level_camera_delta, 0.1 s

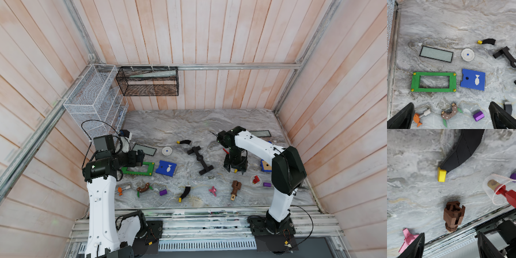R 216 787 355, 18 95 -25, 91 -26 -33, 63. L -273 633 366, 9 75 65, 100 -7 -6, 92. Camera 880, 0 78 63, 100 0 0

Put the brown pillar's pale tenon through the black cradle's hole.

R500507483494512483495 L502489503514507501500
